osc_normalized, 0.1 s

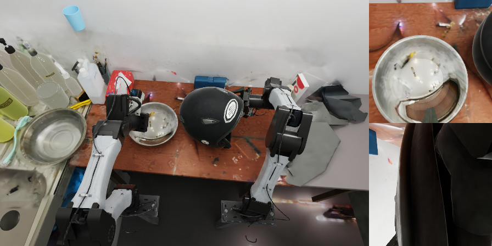R 436 -144 158, 19 95 -24, -98 20 -2, 53. L 293 200 197, 63 -21 -75, -17 -98 14, 0. Camera -112 14 890, 49 3 -87, 7 -100 0

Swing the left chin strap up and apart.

[0.000, 0.000, 0.000, -0.033, -0.002, 0.004, 0.64, -0.001, 0.083, 0.038, -0.017, 0.018, 0.058, 1.00]
